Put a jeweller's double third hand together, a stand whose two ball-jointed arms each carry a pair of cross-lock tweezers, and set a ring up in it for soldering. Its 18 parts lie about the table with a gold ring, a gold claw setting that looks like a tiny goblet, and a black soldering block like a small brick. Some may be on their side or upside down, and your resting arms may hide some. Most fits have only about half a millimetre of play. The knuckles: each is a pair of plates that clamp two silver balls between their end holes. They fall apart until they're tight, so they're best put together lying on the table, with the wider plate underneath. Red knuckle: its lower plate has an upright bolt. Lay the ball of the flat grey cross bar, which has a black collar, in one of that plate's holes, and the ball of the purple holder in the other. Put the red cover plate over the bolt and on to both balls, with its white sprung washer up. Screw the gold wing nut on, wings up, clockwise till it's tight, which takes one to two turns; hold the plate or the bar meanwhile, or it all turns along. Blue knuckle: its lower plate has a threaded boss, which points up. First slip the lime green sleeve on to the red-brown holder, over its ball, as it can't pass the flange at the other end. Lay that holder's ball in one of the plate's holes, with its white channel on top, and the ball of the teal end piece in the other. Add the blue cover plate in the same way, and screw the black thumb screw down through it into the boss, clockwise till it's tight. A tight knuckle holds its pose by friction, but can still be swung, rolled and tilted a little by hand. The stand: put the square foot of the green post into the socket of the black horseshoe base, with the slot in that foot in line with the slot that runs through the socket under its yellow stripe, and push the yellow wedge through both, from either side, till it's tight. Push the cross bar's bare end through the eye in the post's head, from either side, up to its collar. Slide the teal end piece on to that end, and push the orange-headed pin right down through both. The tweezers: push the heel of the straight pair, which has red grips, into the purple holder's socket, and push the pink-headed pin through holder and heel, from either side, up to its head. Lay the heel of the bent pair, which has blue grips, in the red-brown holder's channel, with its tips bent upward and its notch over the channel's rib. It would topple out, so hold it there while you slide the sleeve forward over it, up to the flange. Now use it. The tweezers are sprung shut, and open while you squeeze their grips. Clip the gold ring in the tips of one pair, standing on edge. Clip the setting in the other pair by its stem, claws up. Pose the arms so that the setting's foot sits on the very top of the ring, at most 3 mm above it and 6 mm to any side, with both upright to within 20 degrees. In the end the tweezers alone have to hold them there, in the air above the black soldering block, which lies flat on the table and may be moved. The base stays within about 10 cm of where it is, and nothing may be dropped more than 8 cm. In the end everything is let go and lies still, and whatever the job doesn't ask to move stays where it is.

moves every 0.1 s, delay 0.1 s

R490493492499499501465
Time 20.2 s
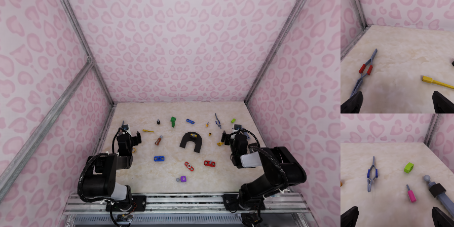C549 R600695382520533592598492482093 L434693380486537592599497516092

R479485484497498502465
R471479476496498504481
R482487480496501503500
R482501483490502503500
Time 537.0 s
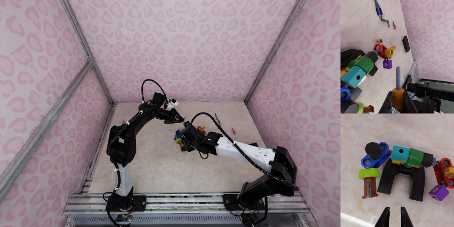C549 R527680357488577562591484538015 L518665382589546498544414476014

R500522526525503484500 L501517497472489508490
R500518527520504488500 L500515498477492507490
R501506521515504494500 L500515498477492507490
R500494516512504498500 L500515498475491508490
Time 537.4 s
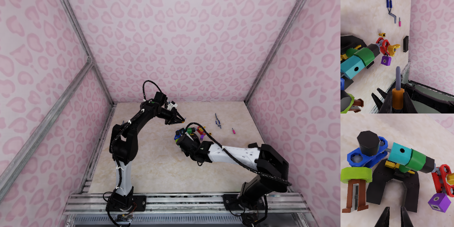C549 R527689360497568574586464536015 L519666383587549495549413500014

R500492512509504500500 L500515497473490508490
R502495509507504499500 L500516496471490508490
R503498507505504498500 L500517495470489509490
R504498506505504498500 L500517495469489509490
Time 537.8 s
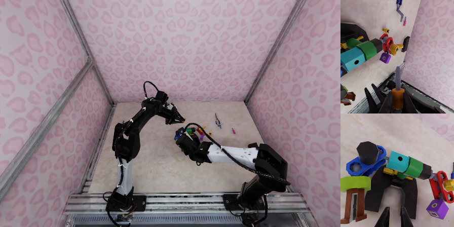C549 R526687363497564577586463534015 L520667383586551492551417523014

R504500505504504498500 L500516495469489509490
R502501504502503499500 L500516495469490508490
R501502502 L500516494469490508490
L500516493468490508490
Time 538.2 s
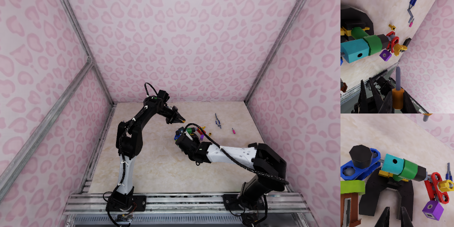C549 R527687364500561579586460530015 L520668384584552487552428547014

L500515492467490507490
L501513491467490507490
L500513491467489507490
L499512492467489507490
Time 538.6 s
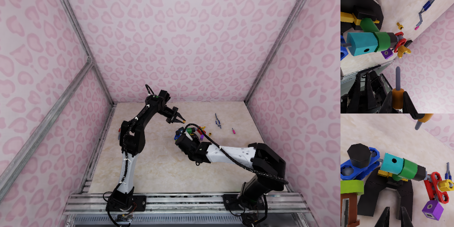C549 R527687364501561580586460530015 L521670385583553483549445568014

L499512492467489507490
L500512493467490506490
L499513492466490506490
L499513492466489506490
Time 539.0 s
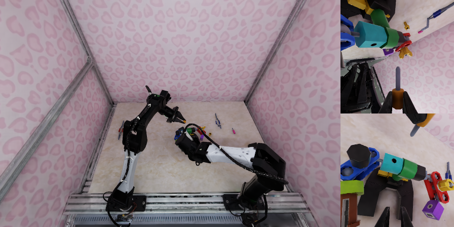C549 R527687364501561580587460529015 L521671385583551478543465583014

L498515491471492506490
L498515492478494505490
L498516493484496504490
L498517493487497504490
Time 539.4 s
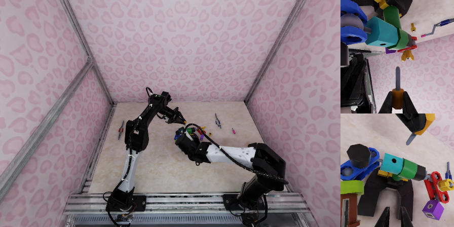C549 R527687364501561580587460529015 L522673384583549475538483591014

L498520494487498503490
L497519494489498503490
L497517495490499503490
L498516494491499503490
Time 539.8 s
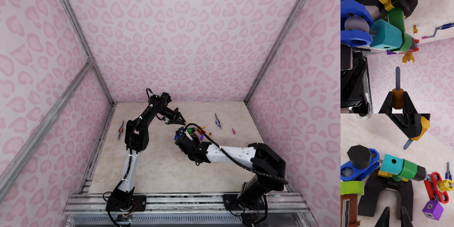C549 R527687364501561580587460529015 L522675384583549474536488592014

L498513494492499503490
L498512494492499503490
L497512494492499503490
L497510494493500502490
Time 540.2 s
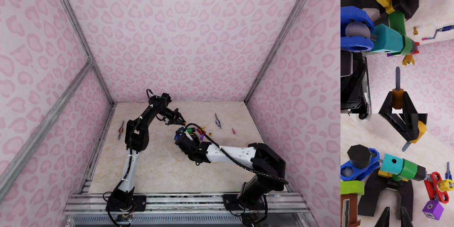C549 R527687364501561579587460529015 L522676384583549473536490593014

L498509495494500502490
L498507496495500501490
L499503497
hold
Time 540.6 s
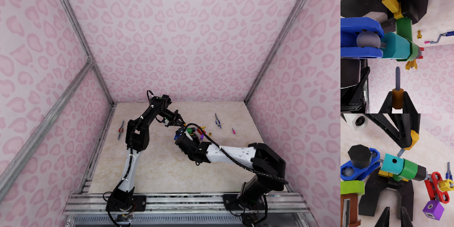C549 R527687364501561579587460530015 L522679383582549471536495593014

hold
hold
hold
L500500501501499499490
L499500500500498499490
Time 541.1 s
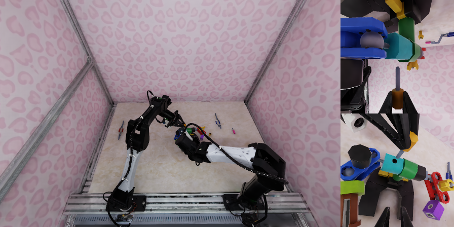C549 R527687364501561579587460530015 L522679382582548470536497593014

L499502501501497498490
L500497503503497497490
L500498502504498500490
L499499503504499501490
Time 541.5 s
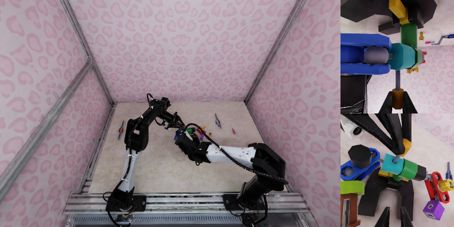C549 R527687364501561579587460530015 L521682382584545471534498594014

L499500502503499502490
L499500502503499502490
L499500502503499502490
L499499502503499502490
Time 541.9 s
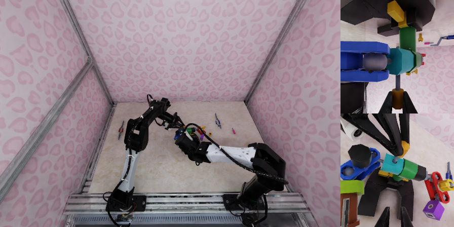C549 R527687364501561579587460530015 L521683383585545471533498594014

L499498502503499502490
L499498501504500502490
L499497501504500502490
L499498501504500502490
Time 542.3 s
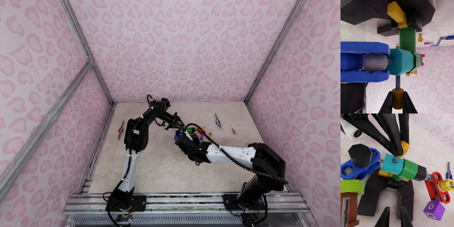C549 R527687364501561579587460530015 L521683383585544471533499595014

L499498501504500502490
L499498501504500502490
L499497501503500502490
L499496501
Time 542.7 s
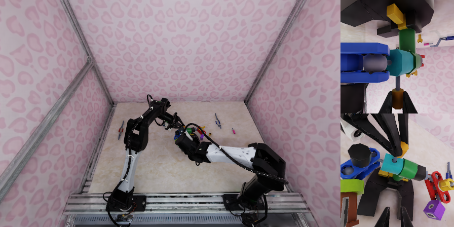C549 R527687364501561579587460530015 L521684383584546472533498594014

L499496501
L499496502
L499496501
L500496501
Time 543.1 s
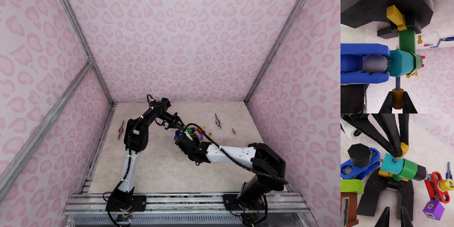C549 R527687364501561579587460530015 L521684383584547472533497594014

L500496500
L500499500
L500503501
L502506500499500500490
L503510499
L503512499
L502514500500499501490
L501514500501499501490
L501514500502499501490
L500513501
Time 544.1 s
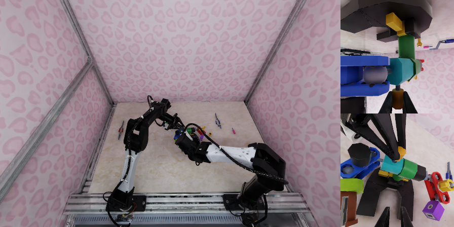C549 R527687364501561579587460530015 L521686383584548473533495594014

L498515502499499501490
L497516502
L497516501
L499516500
L499516500
L499516500
L499516500
L499516500
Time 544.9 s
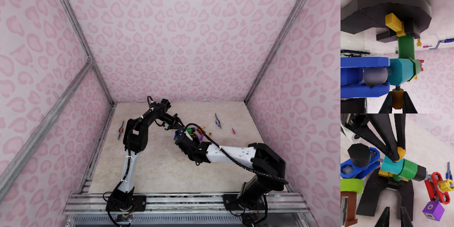C549 R527687364501561579587460530015 L521686382584548474533494594014

L499515500
L499514500498500502490
L499514500498500503490
L499513500499500503490
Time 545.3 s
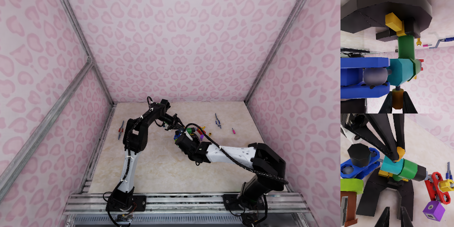C549 R527687364501561579587460530015 L521686383585546474532495595014

L499513500499500503490
L498513501499500503490
L498513501499500503490
L498513501499500503490
L498513501499500503490
L498513501499500503490
L498513500499500503490
L499512500499500503490
L499513500499500503490
L499508501496501502490
L499503502493502502490
L499503502494502502490
L499503499496502501490
L501502496501501501490
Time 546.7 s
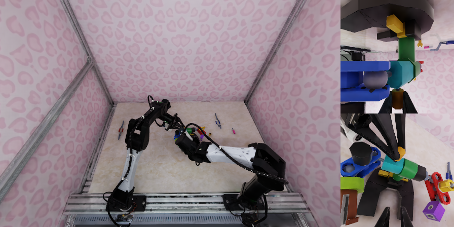C549 R527687364501561579587460530015 L522687383584546471533499594014

L503503496504501502490
L502503496504501503490
L501503498503500503490
L499504499503500501490
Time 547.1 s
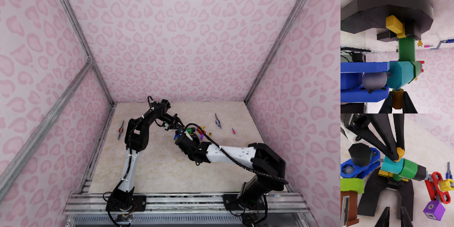C549 R527687364501561579587460530015 L521687383584545471534497594014

L497505498504500498490
L498505499504500499490
L499504500
L499504501500501500490
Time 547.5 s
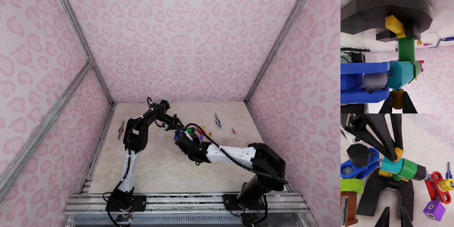C549 R527687364501561579587460530015 L521687383586544473533495594014

L498504501496501499490
L499504501497501499490
L500504500498502498490
L502504498499502500490
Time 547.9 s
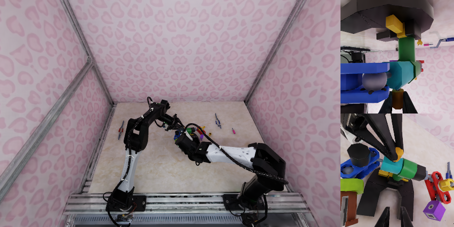C549 R527687364501561579587460530015 L521687383586543472533496594014

L504503497500502502490
L504503498
L502503499
L501503499
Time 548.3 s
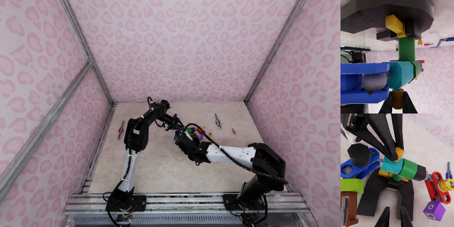C549 R527687364501561579587460530015 L521687383585543471533496594014

L501503499
L501503500
L501504500
L501503499
L501503499
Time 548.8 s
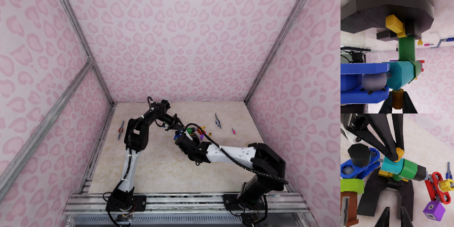C549 R527687364501561579587460530015 L521687383585544471534496594014

L501503499
L501503500
L501503500
L500503500
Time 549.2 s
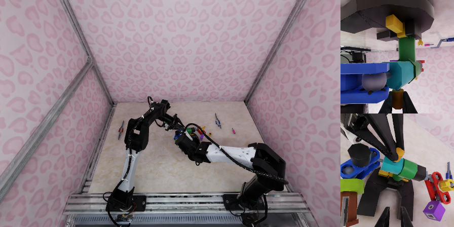C549 R527687364501561579587460530015 L521687383585544471534497594014

L500503499
L501503499
L500503501498500501490
L499504502496499501490
L499504503494499501490
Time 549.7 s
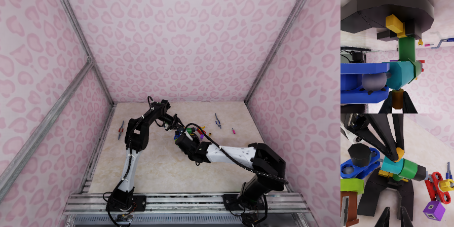C549 R527687364501561579587460530015 L521687383585544470534497594014

L499505502492499501490
L499501502494499500490
L498498500496499500490
L499498498499499500490
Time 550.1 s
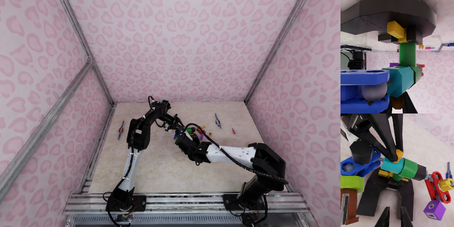C549 R527687364501561579587460530015 L522689384584544468534502594014

L501498498501499501490
L501499497503499502490
L502499496505499503490
L502499497504499503490
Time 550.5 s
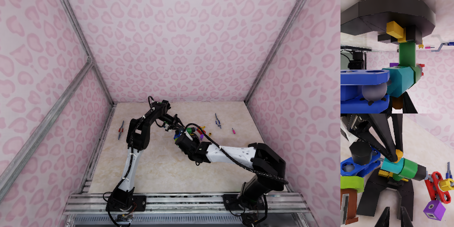C549 R527687364501561579587460530015 L521689383584544469534500594014

L501499498502499504490
L500499499502499501490
L498499498503498499490
L497499498503499498490
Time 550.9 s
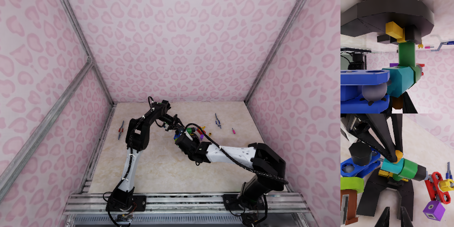C549 R527687364501561579587460530015 L521689383584545470534498594014

L497499499503499496490
L498499499502499497490
L497499499502499497490
L498498499500500498490
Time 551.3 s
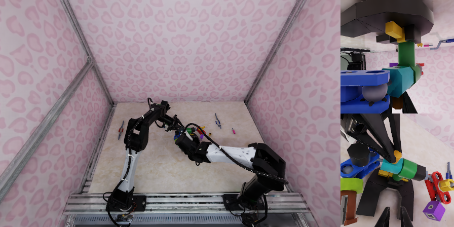C549 R527687364501561579587460530015 L521689383586543472533496594014

L498498500498500497490
L498498500496501496490
L498498502495501495490
L498498501495501495490
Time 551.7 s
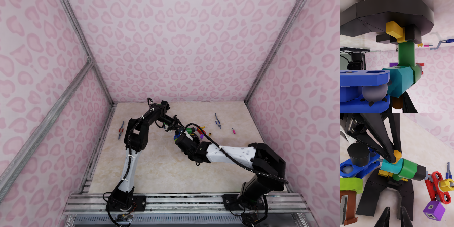C549 R527687364501561579587460530015 L521689383586542471533497594014

L498498499496500496490
L500500497498500500490
L502503497500500504490
L501503497500500504490
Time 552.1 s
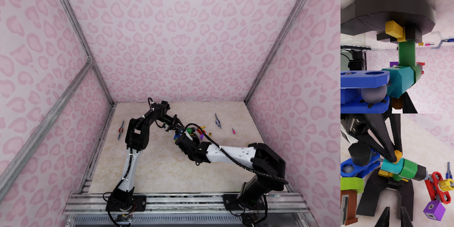C549 R527687364501561579587460530015 L521689383586541470534498594014

L499502499500499504490
L499502499500499504490
L499502499500499503490
L499503499500499503490
L499503499500499503490
L499502499500499504490
L499503498499499504490
L499503498499499504490
L499502499500499503490
L499502499500499503490
L499503499500499503490
L499503499500499504490
L499501500500499502490
L498499502500500500490
L498499502
L498499502
L498499501500499500514
L499499501500499500512
L498499502500499500510
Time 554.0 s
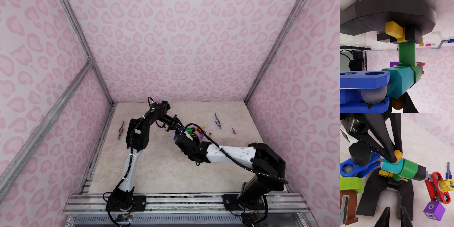C549 R527687364501561579587460530015 L521689383586542469535497594020

L498497500
L499497500
L499498499
L493494501
L487490503
L484488503
L486488503
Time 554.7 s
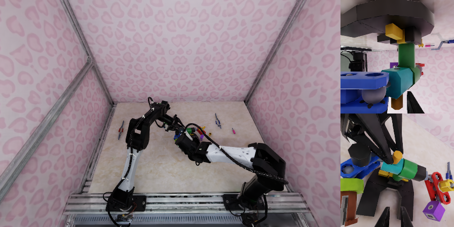C549 R527687364501561579587460530015 L520689383585542469535498594025

L487486504
L489484503501500497500
L490483504502500496500
L489482504502500496500
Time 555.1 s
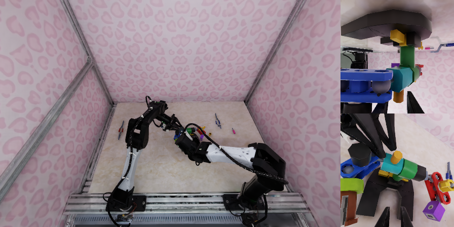C549 R527687364501561579587460530015 L517689384584544469535500594025

L489481505502499496500
L490480505502500495500
L494477504502500494500
L497478503502500493500
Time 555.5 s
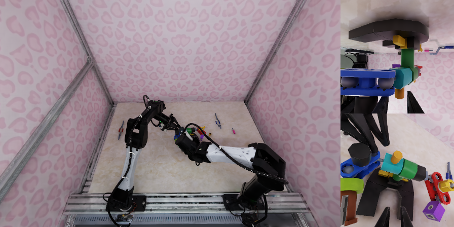C549 R527687364501561579587460530015 L513690385583546469535501594025

L499478502501499493500
L500478502501499493500
L501478502501499493500
L501478502501499493500
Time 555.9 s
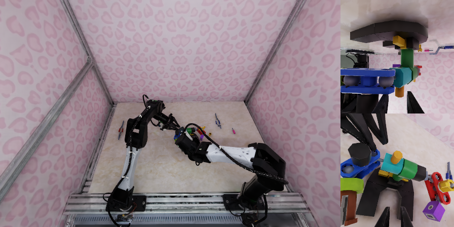C549 R527687364501561579587460530015 L513690385583546469535500594025

L502479502501499493500
L503481501501499494500
L504484500501500495500
L503487500501500496500
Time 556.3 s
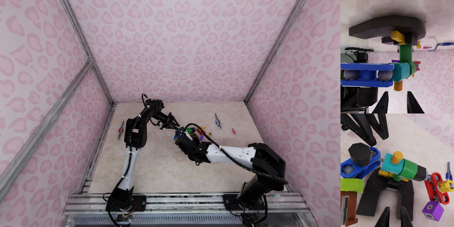C549 R527687364501561579587460530015 L512687386584544469534499594025

L502490500501500497500
L501494499
L501497499
L500498499
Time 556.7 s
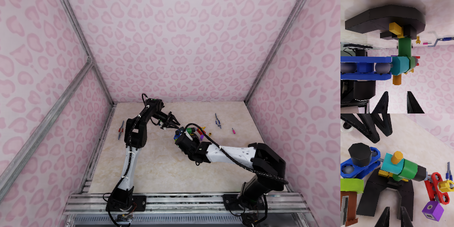C549 R527687364501561579587460530015 L513685386586541469534498594025

L500498499
L500498499
L500498499
hold
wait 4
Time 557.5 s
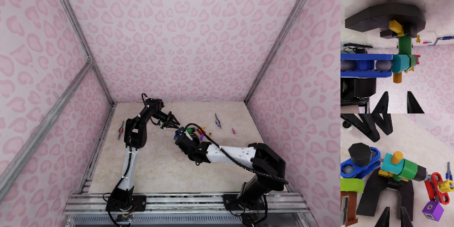C549 R527687364501561579587460530015 L513684386586541470534498594025

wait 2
R502500504497494498500 L496494501507501504500
R503499508494488496500 L492487501514502508500
R502499511491482495500 L486485498519502512500
R501496511489479496500 L482486496521503515500
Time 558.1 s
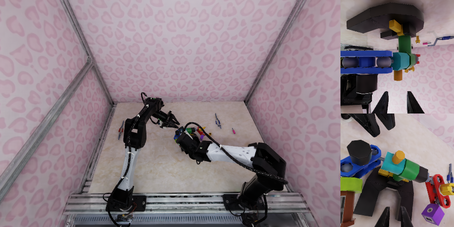C549 R528688366499564577584459535015 L512682386584546471535494593025

R496493509489476497540 L478493494521502518500
R492491507489474497540 L476501495520502519500
R492490506488473496522 L473508495519502521500
R493491505488472496500 L471508497520501521500
